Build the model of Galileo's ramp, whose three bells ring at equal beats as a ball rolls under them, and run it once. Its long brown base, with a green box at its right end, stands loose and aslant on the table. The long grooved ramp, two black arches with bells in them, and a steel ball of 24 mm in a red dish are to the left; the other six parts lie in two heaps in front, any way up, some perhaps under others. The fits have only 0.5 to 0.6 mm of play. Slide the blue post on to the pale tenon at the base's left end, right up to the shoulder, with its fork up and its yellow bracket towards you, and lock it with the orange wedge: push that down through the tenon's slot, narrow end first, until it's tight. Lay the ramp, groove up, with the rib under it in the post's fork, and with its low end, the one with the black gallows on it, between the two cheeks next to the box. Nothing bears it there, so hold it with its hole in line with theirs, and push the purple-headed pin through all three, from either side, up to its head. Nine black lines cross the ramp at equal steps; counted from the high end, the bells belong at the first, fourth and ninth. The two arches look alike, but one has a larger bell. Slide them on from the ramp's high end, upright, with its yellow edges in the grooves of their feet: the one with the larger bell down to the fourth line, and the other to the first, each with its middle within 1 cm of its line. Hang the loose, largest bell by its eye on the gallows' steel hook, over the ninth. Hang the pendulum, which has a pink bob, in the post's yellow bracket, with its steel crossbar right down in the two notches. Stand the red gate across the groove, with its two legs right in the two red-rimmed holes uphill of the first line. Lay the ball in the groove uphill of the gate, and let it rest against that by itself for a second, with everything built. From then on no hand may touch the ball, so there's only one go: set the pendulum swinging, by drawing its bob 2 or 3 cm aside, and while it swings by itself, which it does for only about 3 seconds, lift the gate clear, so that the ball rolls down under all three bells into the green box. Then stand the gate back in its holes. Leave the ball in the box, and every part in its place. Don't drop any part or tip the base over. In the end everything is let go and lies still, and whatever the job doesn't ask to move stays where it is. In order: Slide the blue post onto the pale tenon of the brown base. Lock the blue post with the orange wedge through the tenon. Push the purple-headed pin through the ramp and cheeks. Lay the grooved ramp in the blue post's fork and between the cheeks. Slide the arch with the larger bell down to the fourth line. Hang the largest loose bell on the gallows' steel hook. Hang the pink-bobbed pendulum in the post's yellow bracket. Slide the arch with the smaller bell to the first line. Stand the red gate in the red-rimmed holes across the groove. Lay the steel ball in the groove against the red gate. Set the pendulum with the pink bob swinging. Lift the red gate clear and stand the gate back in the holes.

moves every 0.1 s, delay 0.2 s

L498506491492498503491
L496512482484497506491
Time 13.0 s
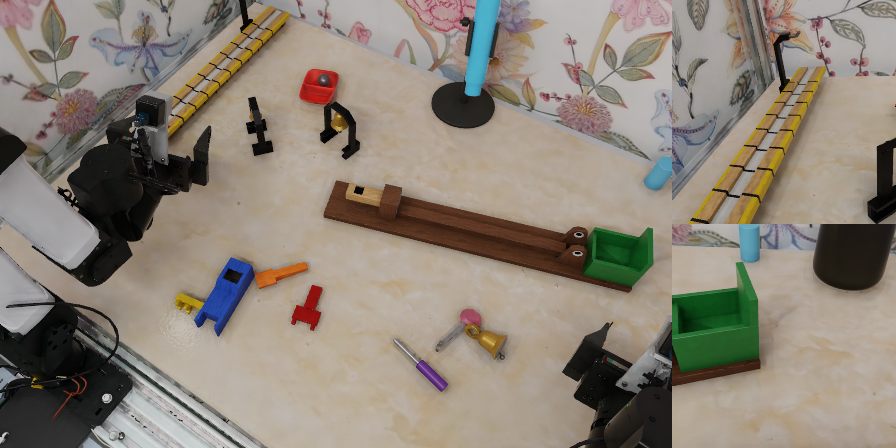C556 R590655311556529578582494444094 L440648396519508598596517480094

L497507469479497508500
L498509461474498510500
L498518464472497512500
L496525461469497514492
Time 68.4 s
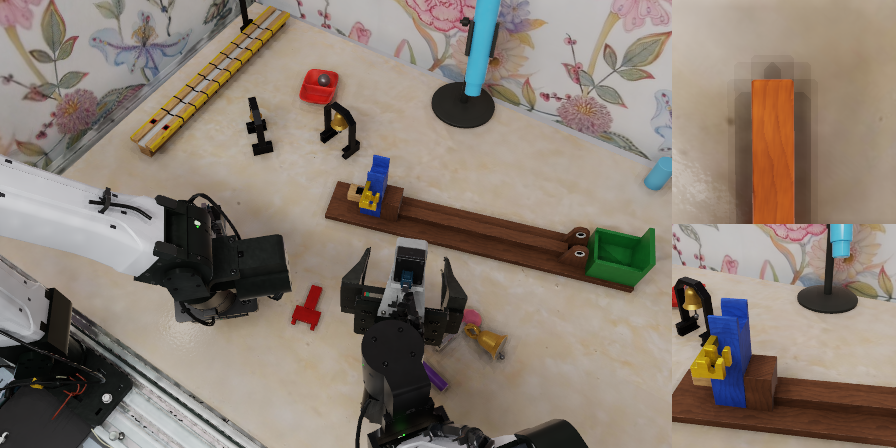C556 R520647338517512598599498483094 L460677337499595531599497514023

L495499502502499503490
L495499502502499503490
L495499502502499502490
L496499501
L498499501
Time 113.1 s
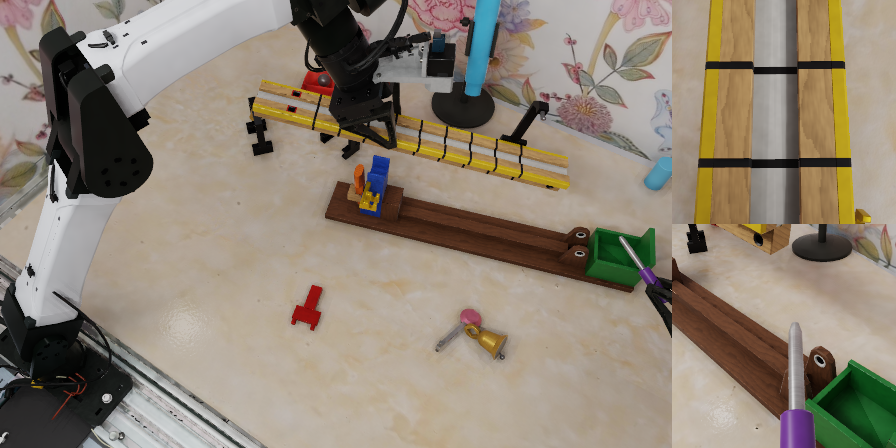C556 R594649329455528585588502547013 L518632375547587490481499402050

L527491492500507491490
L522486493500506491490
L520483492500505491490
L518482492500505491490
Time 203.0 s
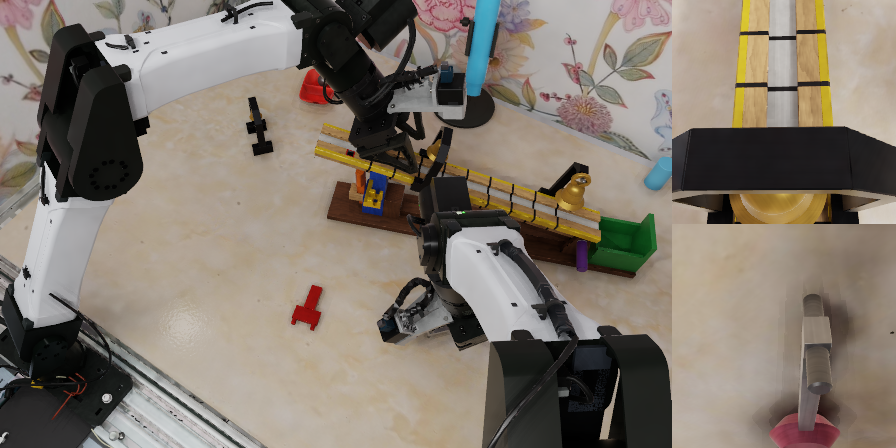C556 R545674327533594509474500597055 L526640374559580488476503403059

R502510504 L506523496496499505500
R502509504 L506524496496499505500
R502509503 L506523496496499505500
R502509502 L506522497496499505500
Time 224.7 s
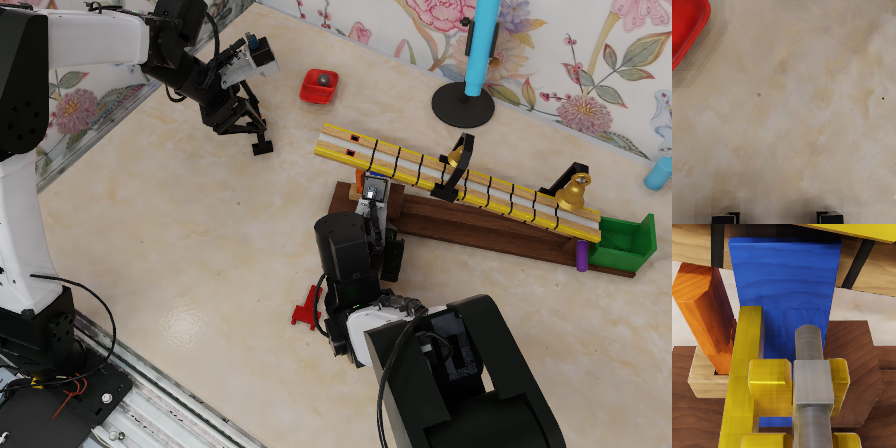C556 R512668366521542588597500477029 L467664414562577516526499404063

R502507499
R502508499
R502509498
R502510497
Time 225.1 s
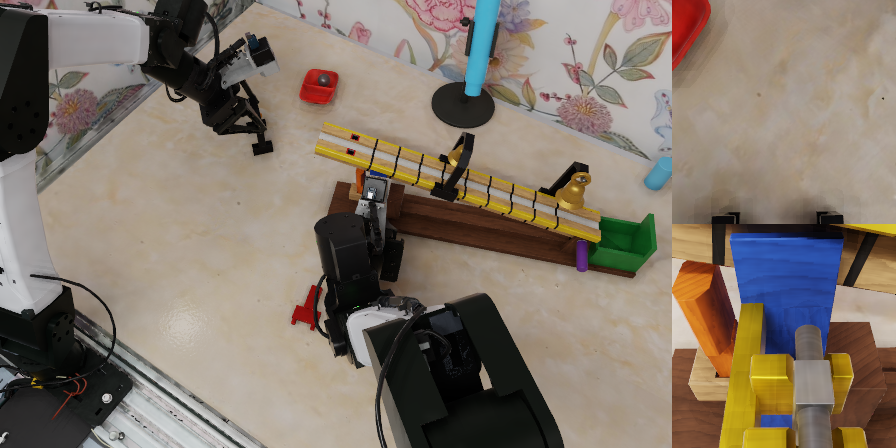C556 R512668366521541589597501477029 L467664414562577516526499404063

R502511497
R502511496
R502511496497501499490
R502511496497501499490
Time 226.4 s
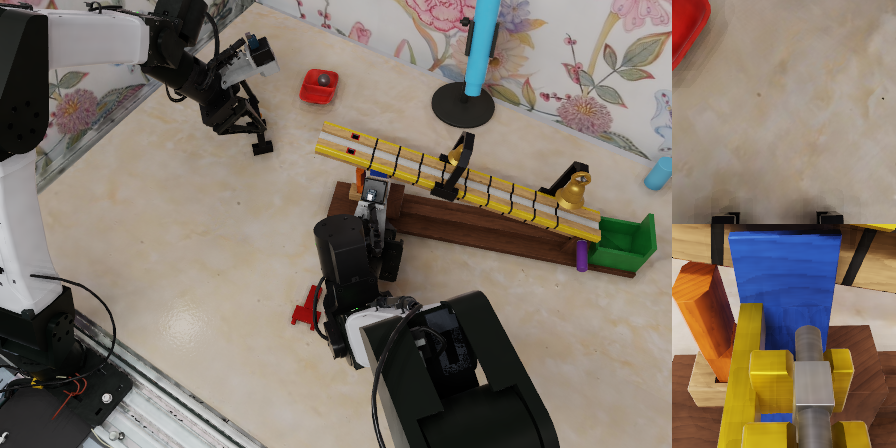C556 R512668367522539589597501476029 L467664414562577516526499404063

R502509496496500499490
R502509496496500499490
R502509496497500499490
R502508496497500499490
R502508497497500499490
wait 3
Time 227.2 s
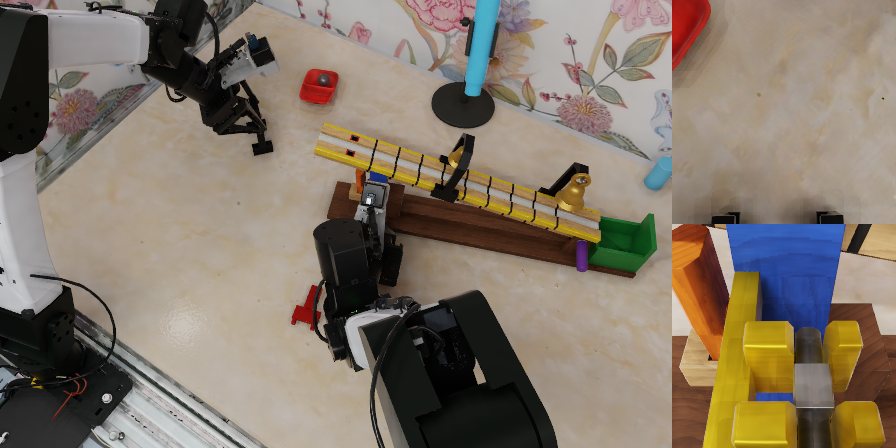C556 R512671366522541588597499476030 L467664414562577516526499404063

hold
hold
R501499500500500500524
R501499500500500500524
R501499500500500500521
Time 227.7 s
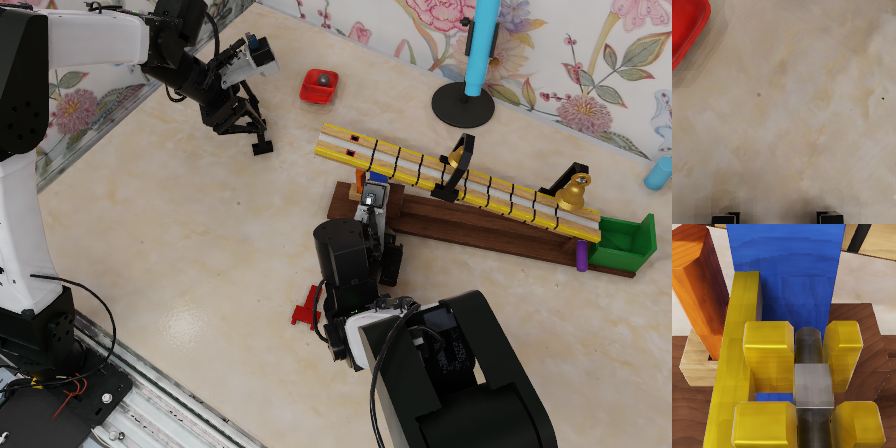C556 R512671366522542588597499476031 L467664414562577516526499404063

R495488505505499502500
R491482507507499502500
R491482507507499502500
R493482507507499502500
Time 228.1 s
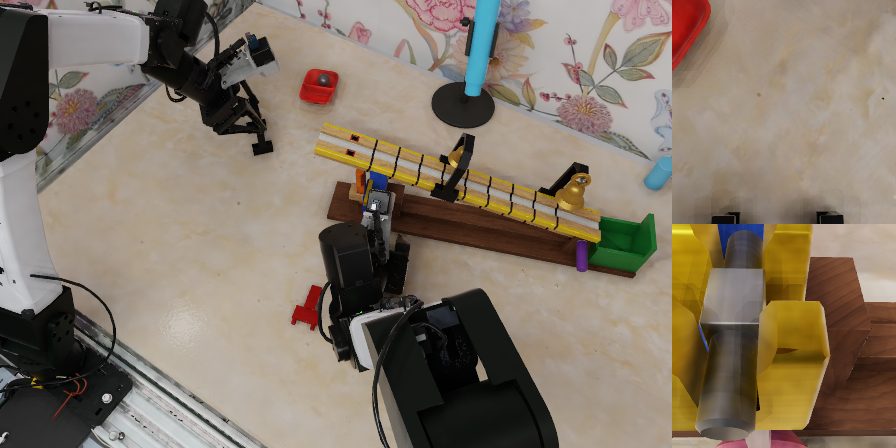C556 R515675364524547585597496475052 L467664414562577516526499404063

R494483507507499502500
R494485506505499502500
R495488505504499501500
R496490503
R498491503
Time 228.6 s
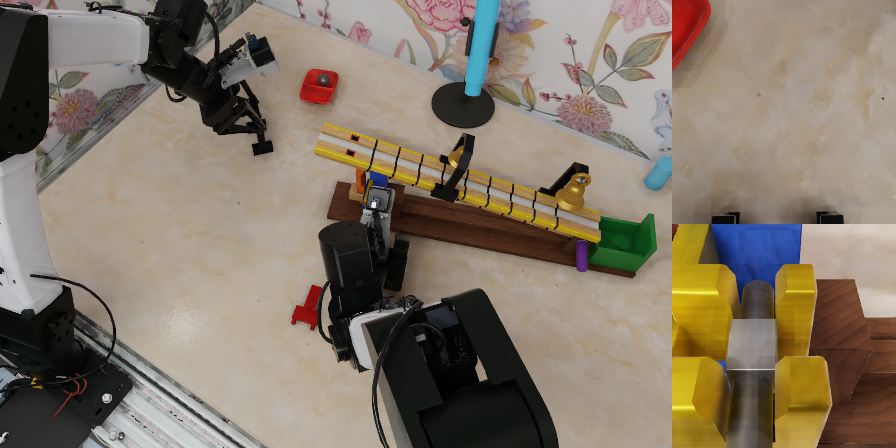C556 R514673365523544587597498475052 L467664414562577516526499404063

R499493503
R500493502
R500495502
R500496501
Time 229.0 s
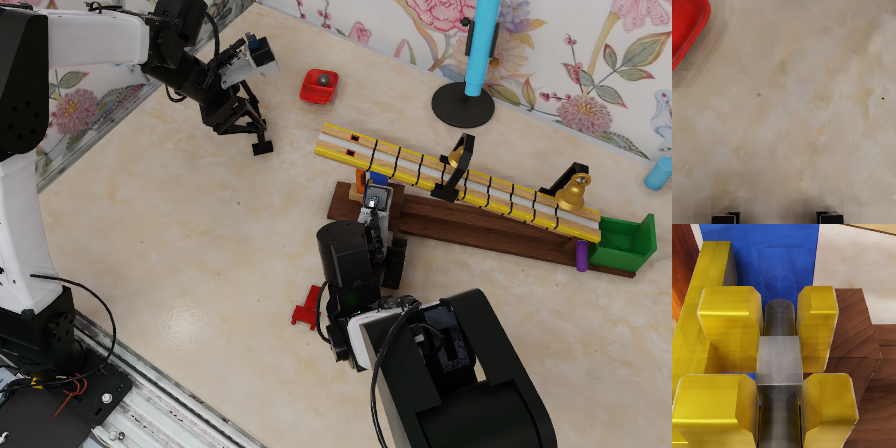C556 R514672366523543588597499475052 L467664414562577516526499404063

R500497500
hold
hold
hold
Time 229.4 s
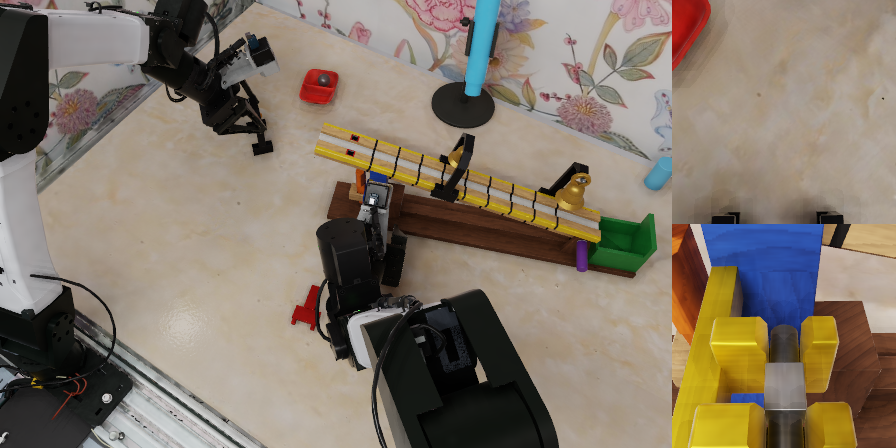C556 R513671366523542588597499475052 L467664414562577516526499404063

R501502499
R501502499
R501503499
R501503499
R500502499
R501502499
R499500492 L497492492496501502490
R497497484499501500500 L494485484493502504490
R493492480500500500500 L499474476494506506490
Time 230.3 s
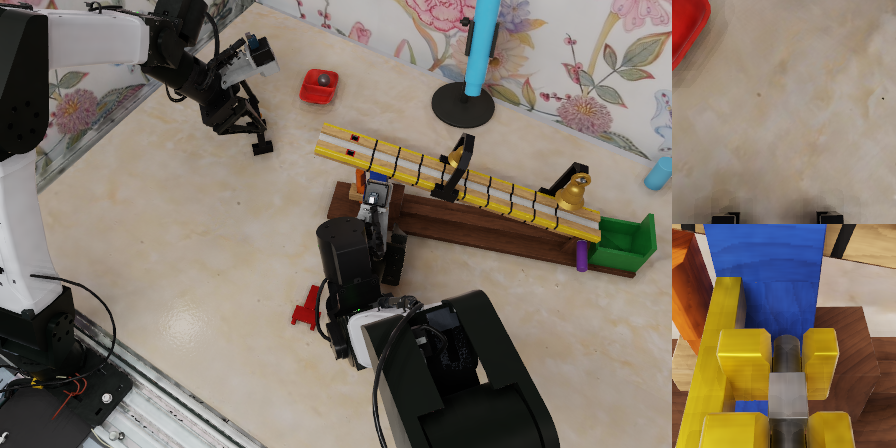C556 R513671366523542588597499475052 L466664414562577516526499404063

R490488481501499500500 L505466470496510507490
R492488484501499500500 L508462468499512507490
R496479478504496500500 L511455462500516508490
R499470471506493500500 L511452457500519509490
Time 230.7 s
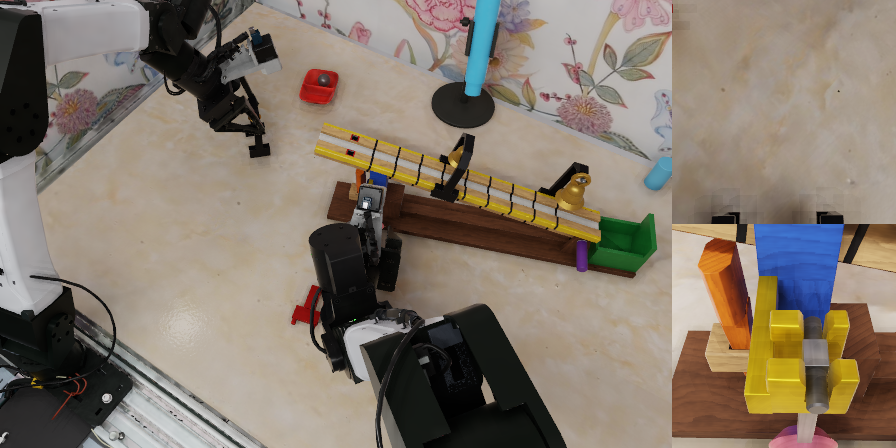C556 R510666361519540590598500479052 L469657408559581506519494402063

R501461463509489499500 L511450452500521511490
R499452463511486499500 L511450447499522512490
R498452462512484498500 L512450449500521511490
R498455462512483498500 L513450453501520510490
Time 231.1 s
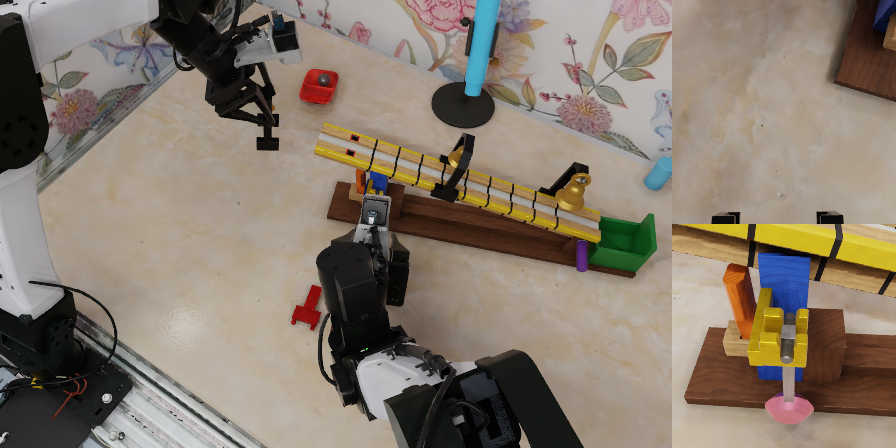C556 R511655350512535593599501487052 L477642398554584497499497400063

R498461466511484497500 L512462465502515508490
R500468472509487497500 L510479474501510507490
R500474478507490498500 L507497483498506508490
R499487485504493498500 L502507491497503508490
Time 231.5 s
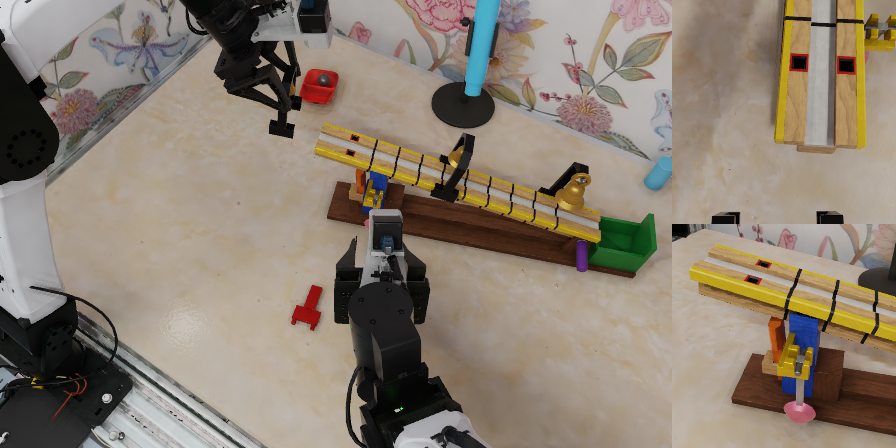C556 R511639338498522598600500502052 L485624387552585493480504402063

R501493488502495498500 L502510495498501506490
R503498490501496498500 L501509496498500505490
R505499490501497499500 L502508496499500504490
R504499491 L502508497499500504490
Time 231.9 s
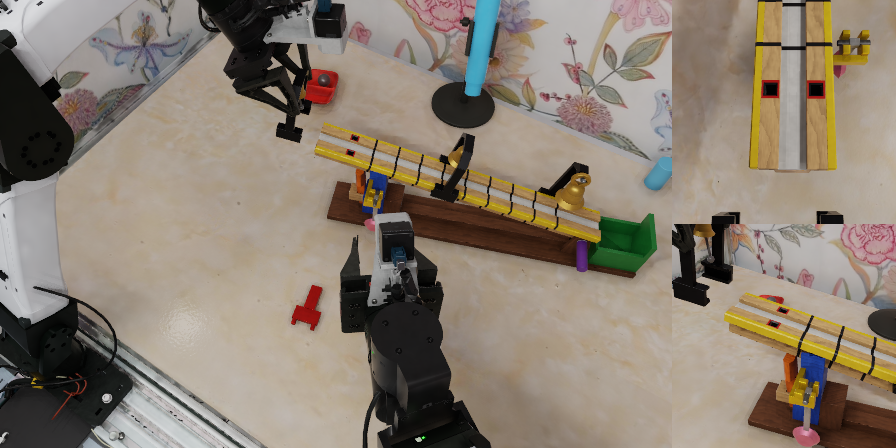C556 R510631334492514599600500508052 L488624385548587491477502403063

R503501492500498499500 L502508498499499503490
R502506495 L500508500498498503490
R502511497497499499500 L501509499498498504490
R502513499496500499500 L503510498498499504490
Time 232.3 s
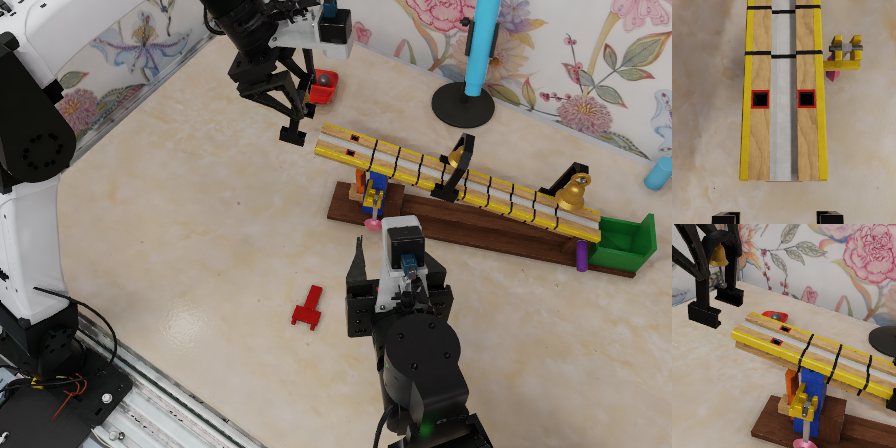C556 R511626331490510599599500510052 L489625383548587490476502403063

R502513499496500499500 L506511497498499504490
R503513499496500499500 L506511497498499503490
R503512499497500499500 L504508499499499503490
R502511499 L501507501
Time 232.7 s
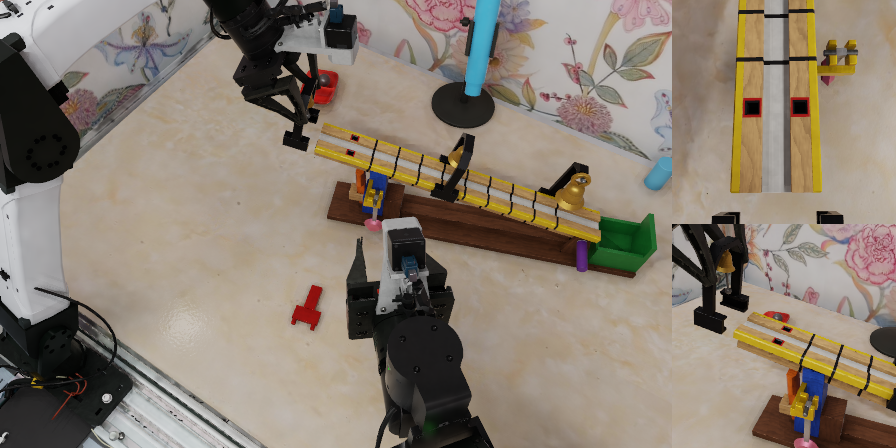C556 R511627331489510599599499511052 L490626382547588488475501403063

R500508500 L499507502499498503490
R500505501 L499507502499498503490
R500504501 L499507502499498503490
R500503501 L499506502499498503490
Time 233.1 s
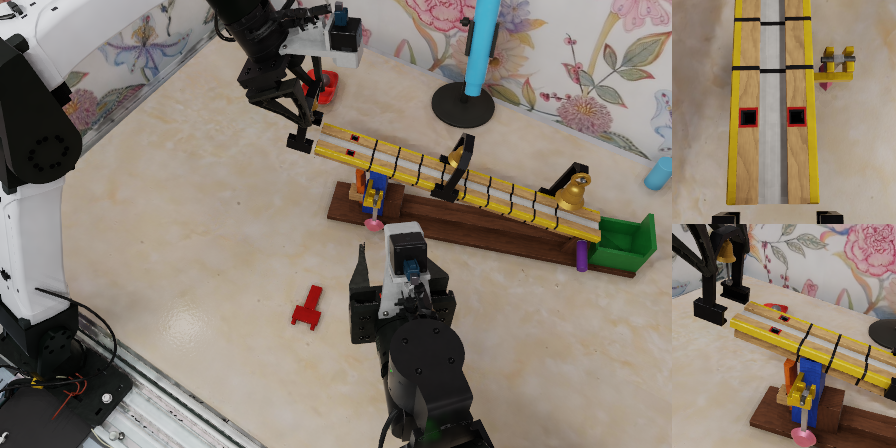C556 R512629331489512599599499511052 L491626382547588488475500403063

L499505502
L499503501
hold
L499498500
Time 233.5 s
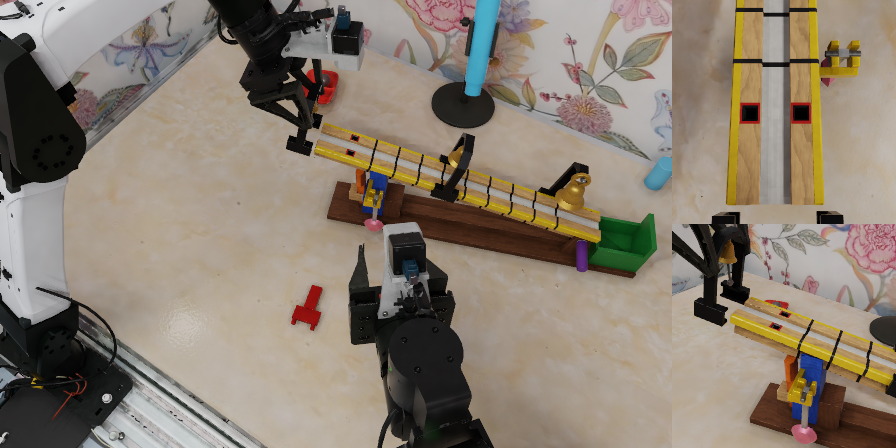C556 R512630331489513599599499511052 L491628382545589488476499403063

L500498499
hold
hold
hold
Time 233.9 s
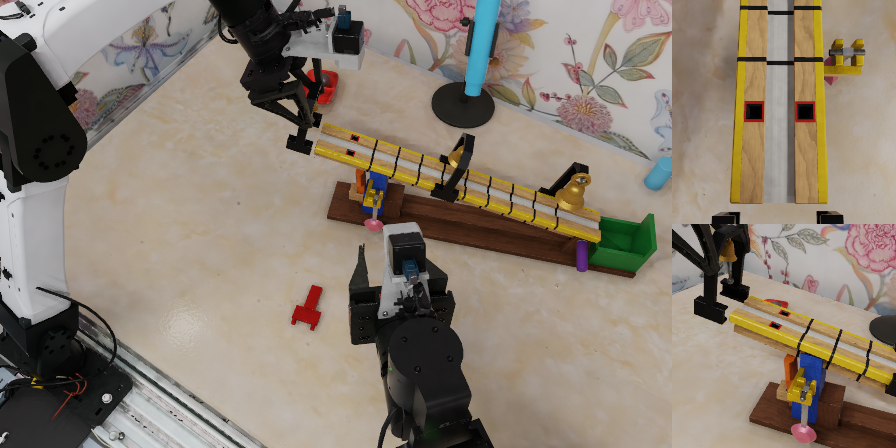C556 R512630331489513599599499511052 L491628383545589489477499403063

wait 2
L500500500
L501500500
L502500500
L502501500
L503501500
L503502500
L503502500
L503502500
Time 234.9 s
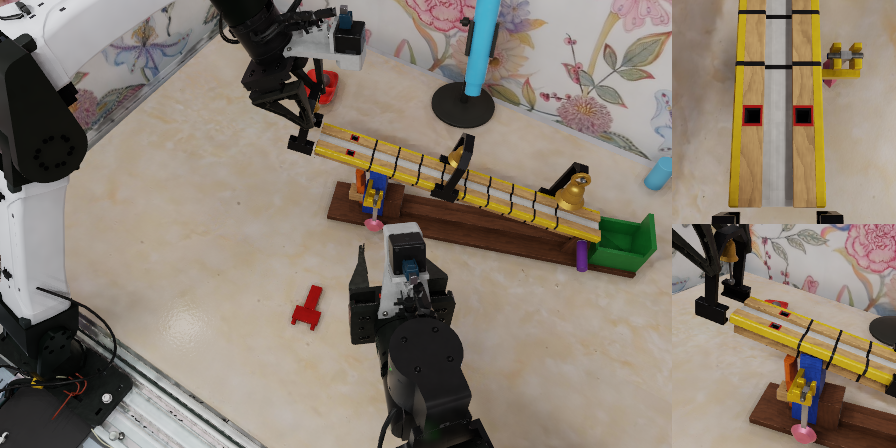C556 R512630331489513599599499511052 L492628382545589489476500403063

L504502500
L504502501
L504502501
L504503501
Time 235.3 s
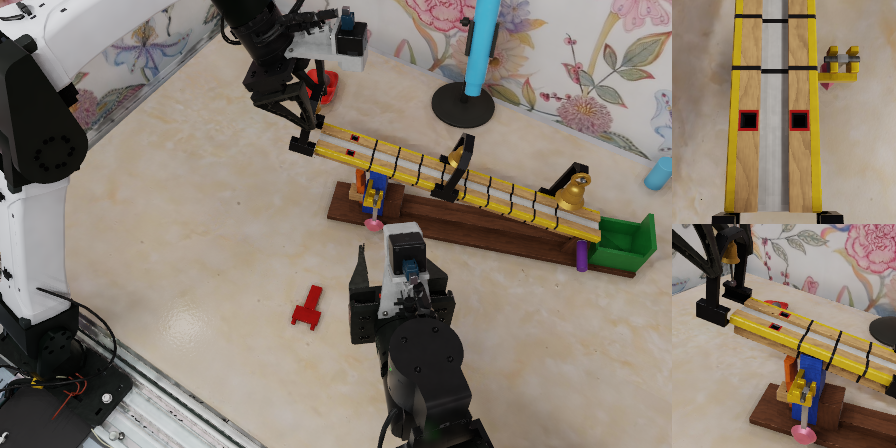C556 R512630331489513599599499511052 L492628382545589489477499403063

L504503500
L505503500
L505503500
L505503500
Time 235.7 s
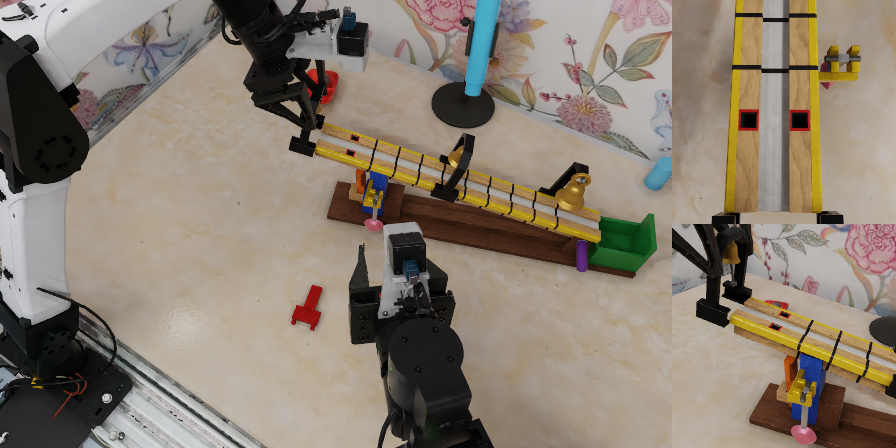C556 R512630331489513599599499511052 L492628382544589489477499403063

L505503500
L505503500
L505503500
L504502500
L504501500
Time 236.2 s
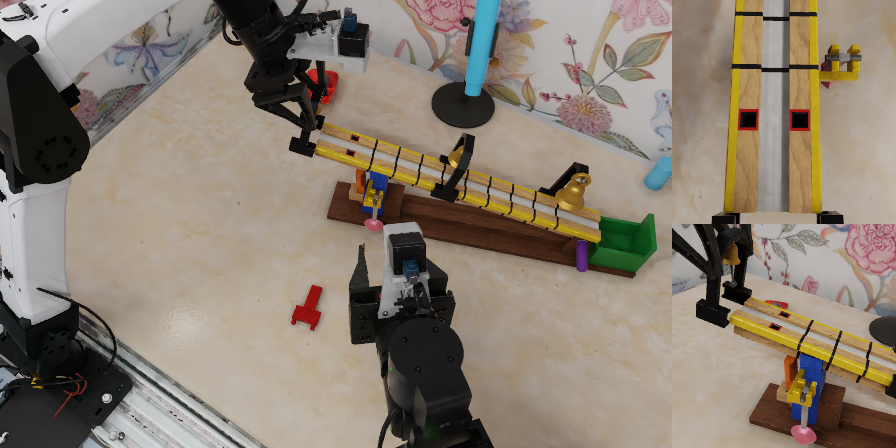C556 R512630331489513599599499511052 L492628382543589489477499403063

L502500499
L501499499
hold
hold
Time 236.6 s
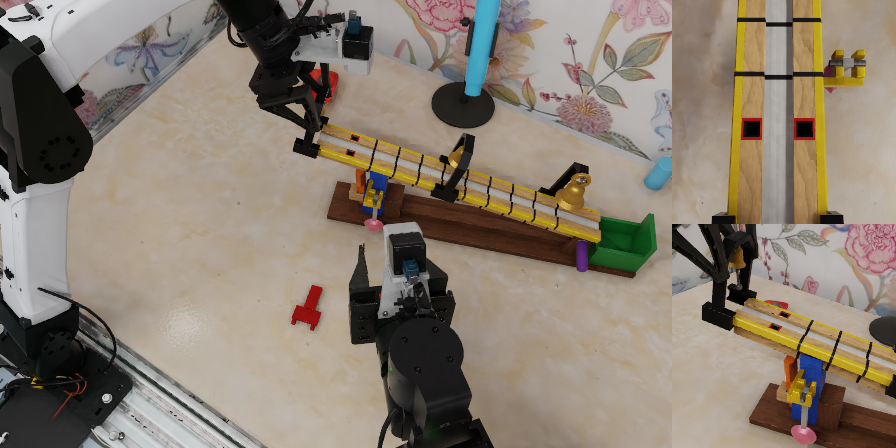C556 R512630331489513599599499511052 L494629382544589489477500403063

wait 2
L502499500499501499490
L504499499
L506500498
L505500498
L503499498
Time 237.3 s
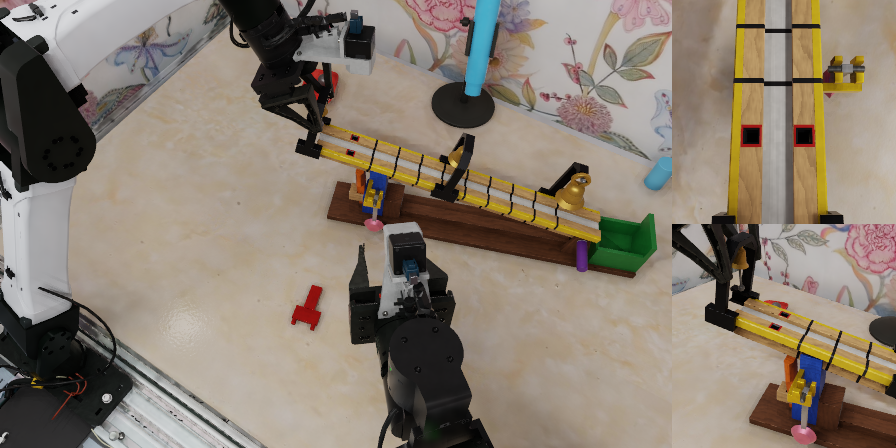C556 R512630331489513599599499511052 L495629382545588487476498403063

L503499499
L502499499
L502499499
L502499499
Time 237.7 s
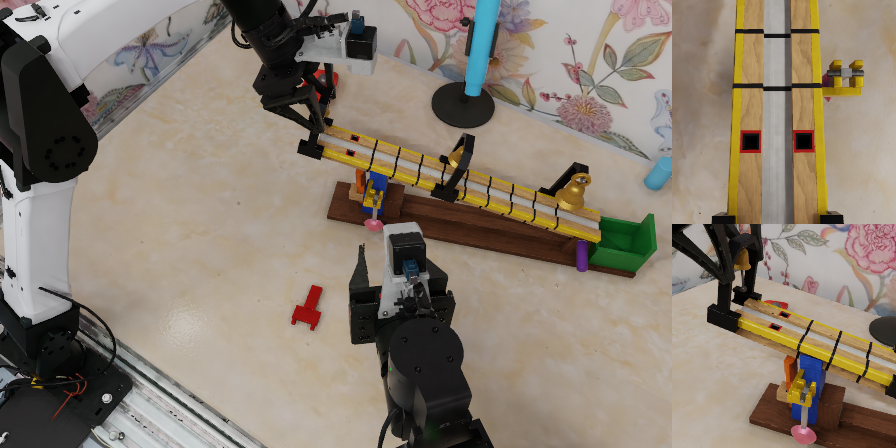C556 R512630331489513599599499511052 L495629382545588487476498403063

hold
hold
hold
hold
hold
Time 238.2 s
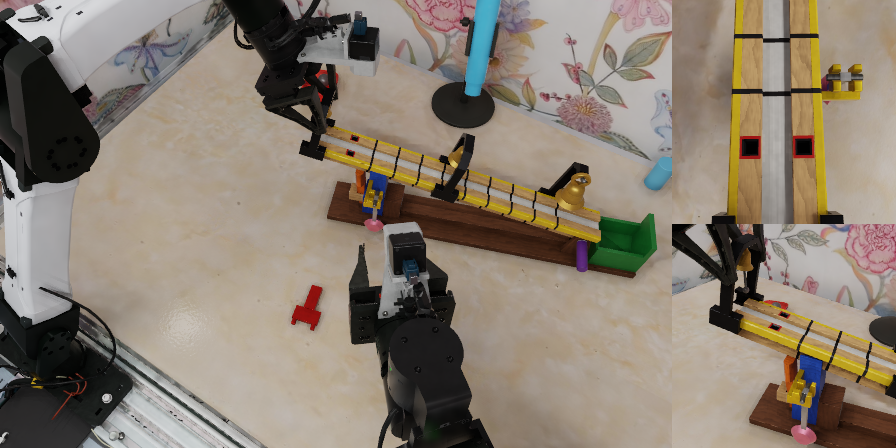C556 R512630331489513599599499511052 L496629381545588487476498403063

L499499501501500499524
L499499501501500499524
L499499501501500500521
hold
L498500499
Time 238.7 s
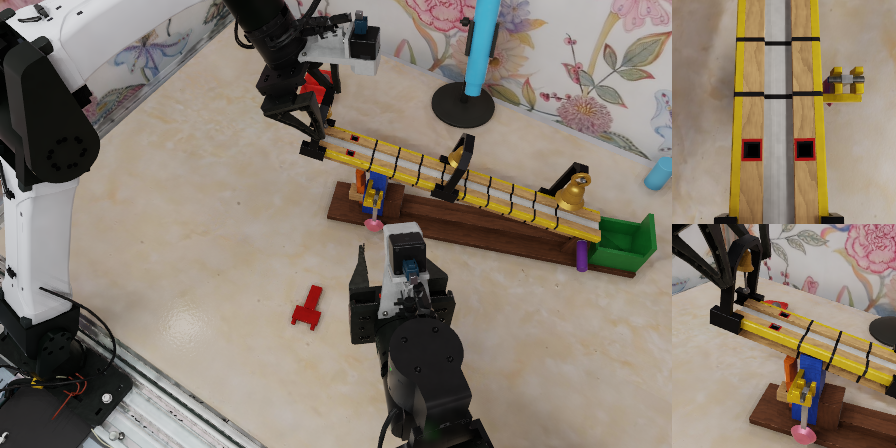C556 R512630331489513599599499511052 L496629381546588488476499403085

L498500499
L498500499
L498500499
L498500499
hold
L491499505501500498500
L484497510503501496500
L479501512503501494500
L477504515503501491500
L483511511502501490483
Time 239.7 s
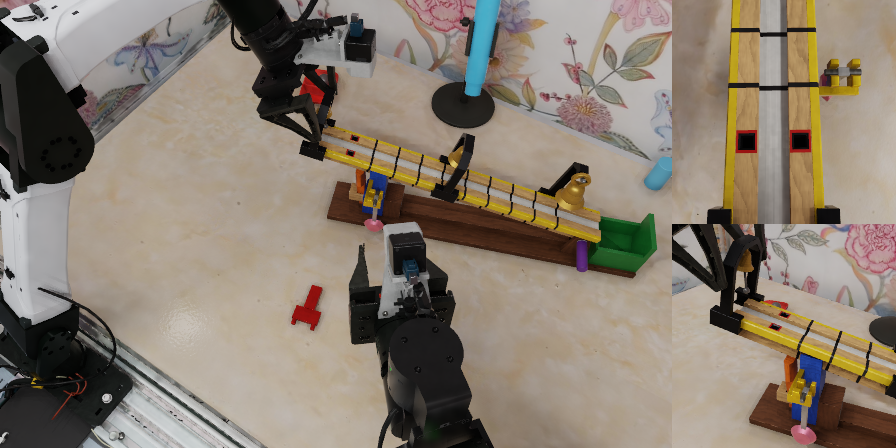C556 R512630331489513599599499511052 L493630382546588488476499403085

L491515508501502489483
L498513505501503490491
L500510504501503492483
L499506504501502493483
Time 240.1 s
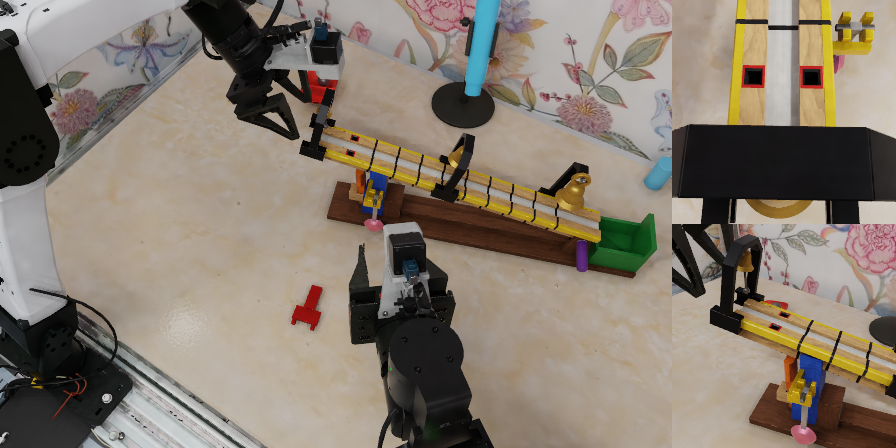C556 R512630331489513599599499511052 L487635384551585487477499403069

L497504502501501495492
L496503501500501496500
L496504501500501496500
L495505501499501497500
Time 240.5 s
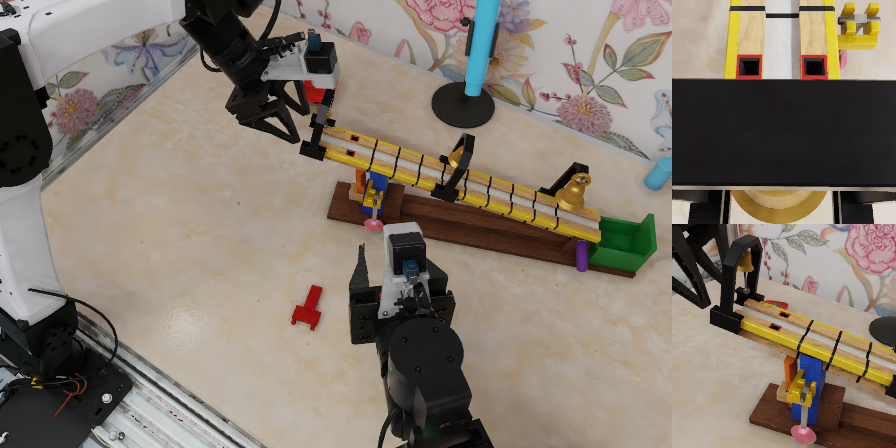C556 R512630331489513599599499511052 L486638384554583487477500403052

L494506500499500497500
L495504501499500497500
L497502500
L498498501500501497500
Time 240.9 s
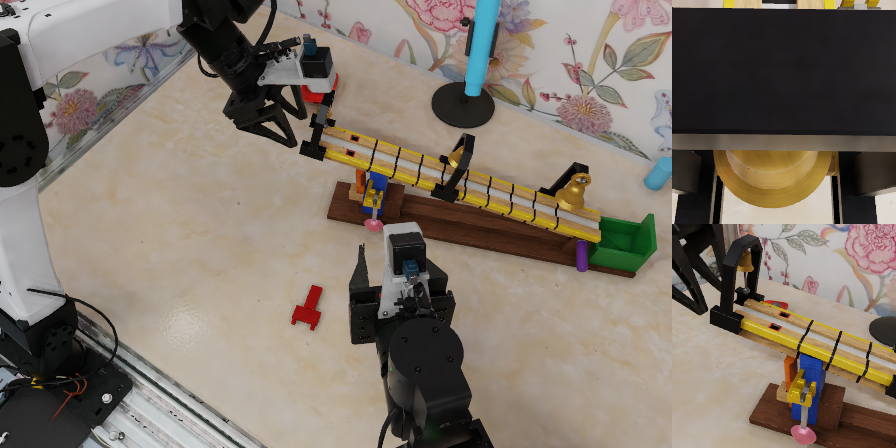C556 R512630331489513599599499511052 L485641384554583486477498403052

L498498501
L498498500
L498498501
L498499500
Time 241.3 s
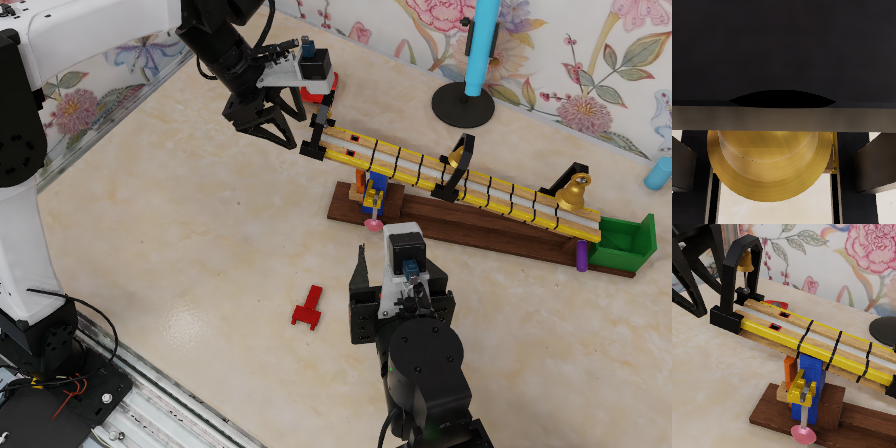C556 R512630331489513599599499511052 L485640384555582486477499403052

hold
hold
hold
hold
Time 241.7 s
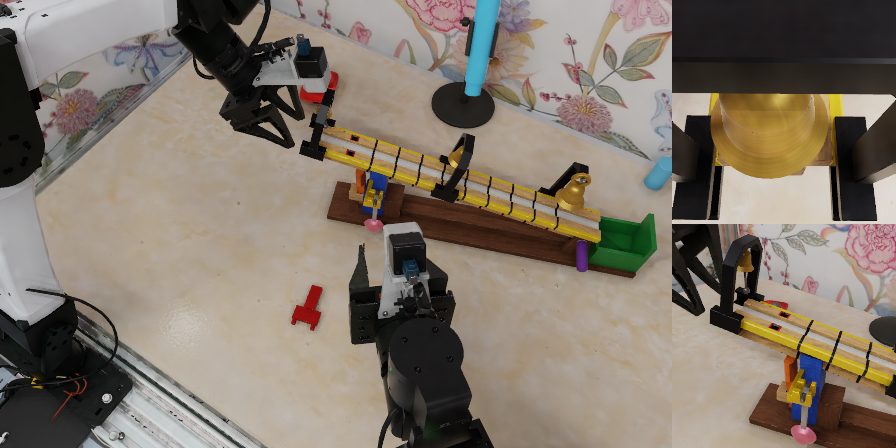C556 R512630331489513599599499511052 L484640384556581485476499403052

hold
L504501499
L507501499
L509501498
L510501499
L512502498
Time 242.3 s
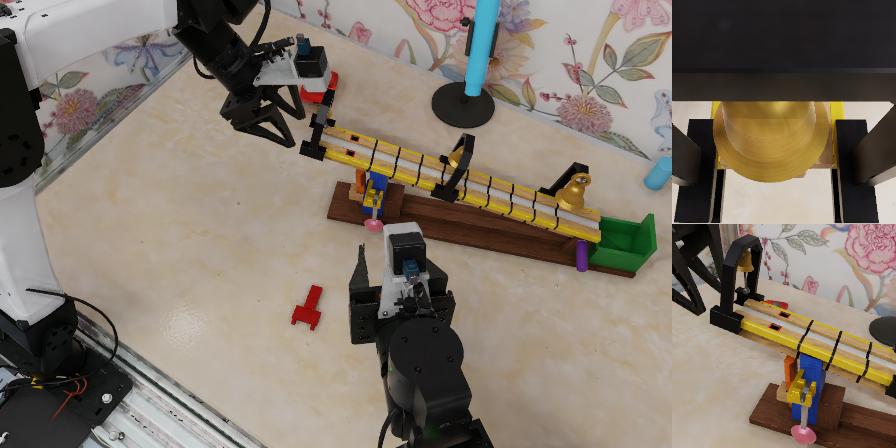C556 R512630331489513599599499511052 L485640384557581486476500403052

L513502498
L512502498
L511503498
L511500499499498502507
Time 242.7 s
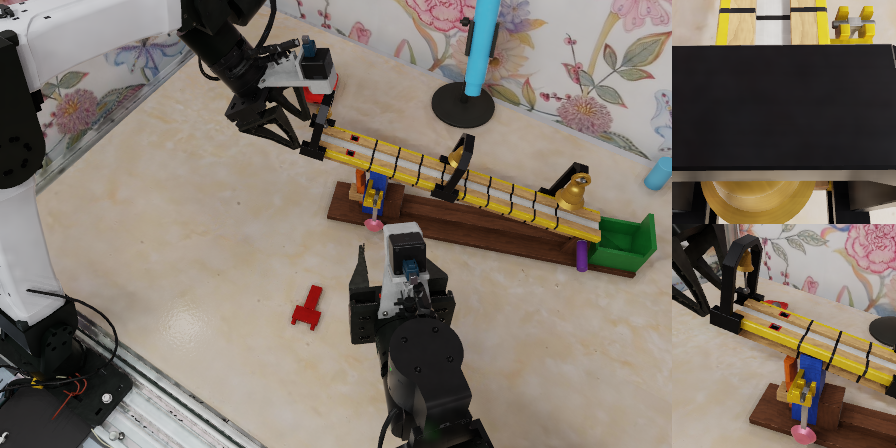C556 R512630331489513599599499511052 L487640383557581485475500403052

L512498500499498502507
L513495501
L513494503
L514498503499498502500
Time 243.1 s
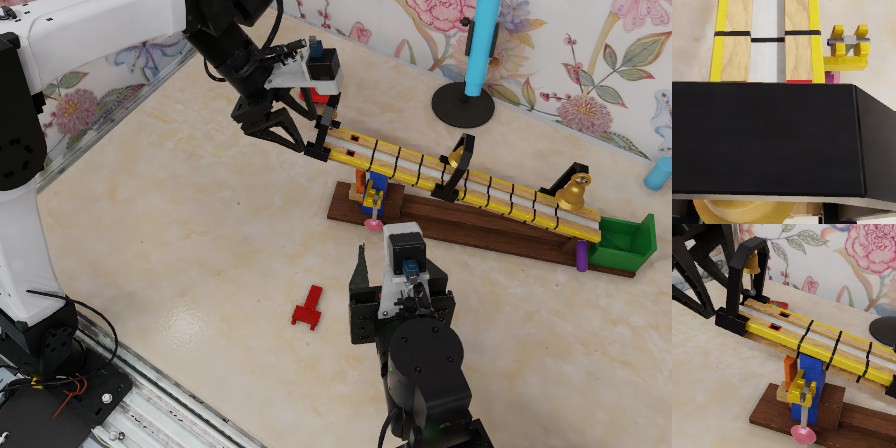C556 R512630331489513599599499511052 L489638382558580486475500403059

L514503502499498503500
L516509500498498504500
L517512500498498504500
L518513501498498505500
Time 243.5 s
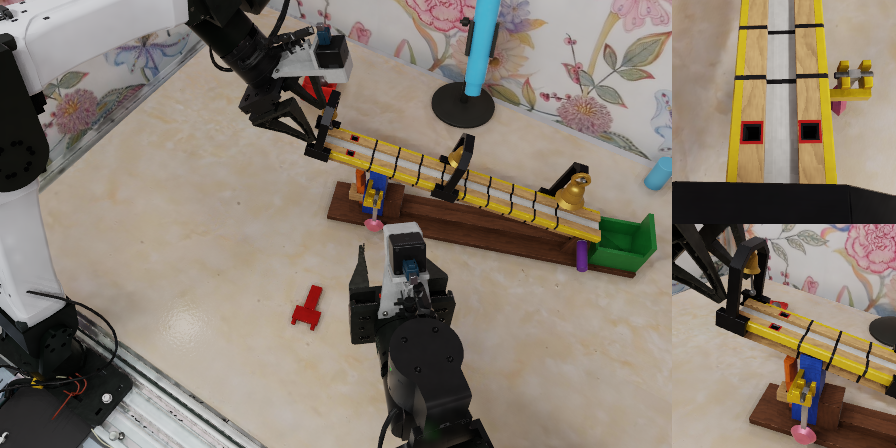C556 R512630331489513599599499511052 L493634382560579487475503403059

L518513502498497504500
L520512503499497504500
L519512502500497504500
L520511503500497503500
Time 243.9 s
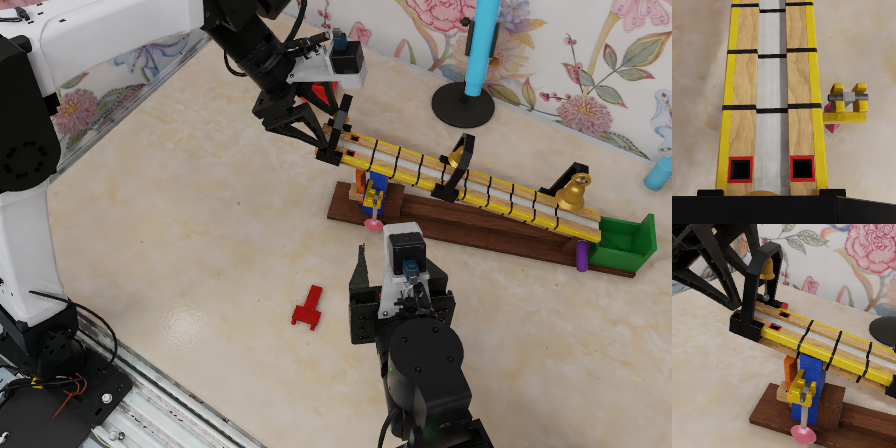C556 R512630331489513599599499511052 L497636380559580485475500403059

L521511503500497503500
L520512504500497503500
L519512504501498503500
L516512504501498503500
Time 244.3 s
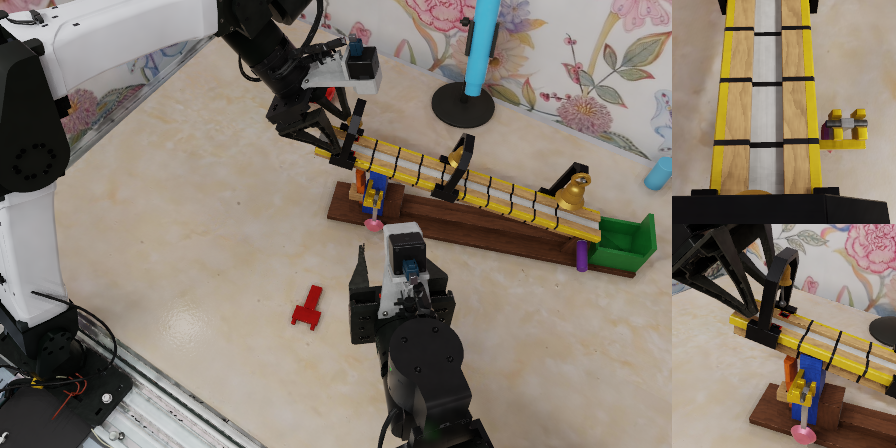C556 R512630331489513599599499511052 L502636379558580485475500403059

L515511505501497503500
L515510505501497503500
L514510506501497503500
L514511504500498503500
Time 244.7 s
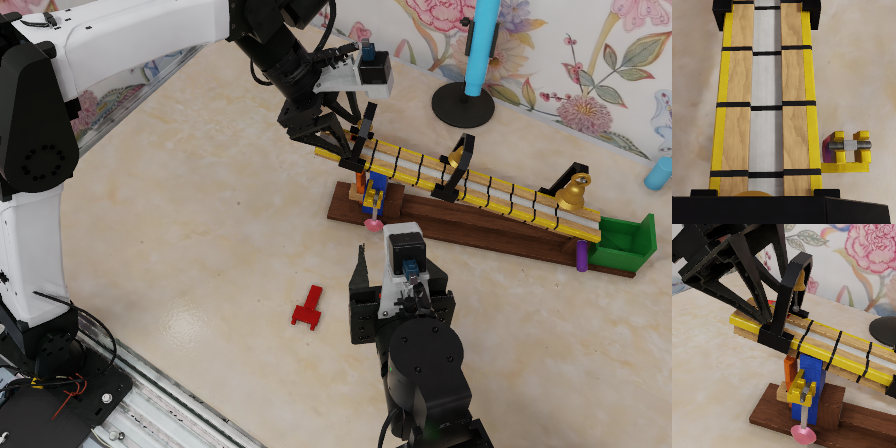C556 R512630331489513599599499511052 L504637378558580485475500403059

L513512503500498503500
L511511503500498503500
L509511504501498503500
L508510505501498503500
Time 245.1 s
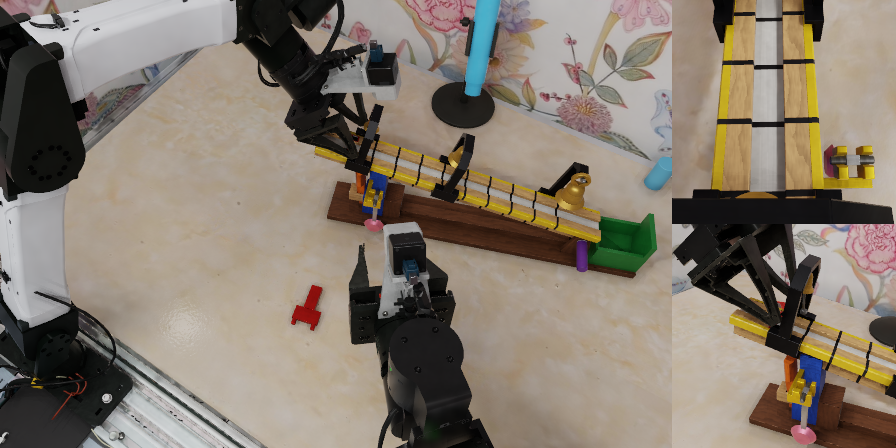C556 R512630331489513599599499511052 L506638377558580484475499403059

L507510506501498503500
L507510506501498503500
L507510506501498503500
L506509504
L504506503
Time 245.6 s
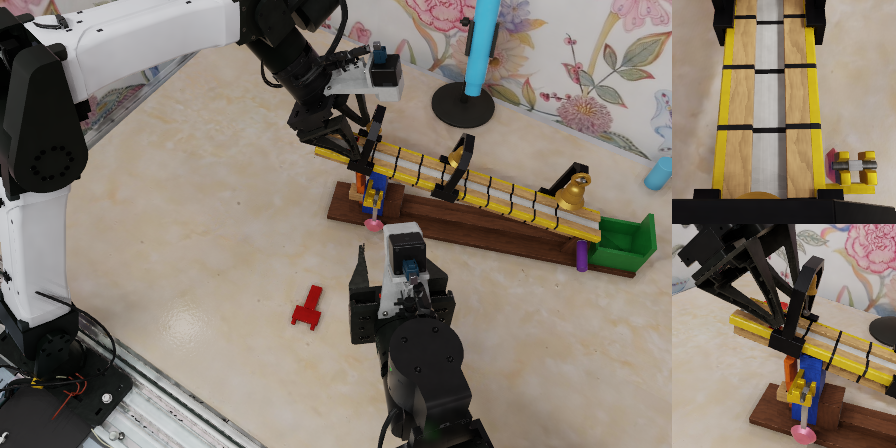C556 R512630331489513599599499511052 L507638378558580485475500403059

L502501502
L501498502
hold
hold
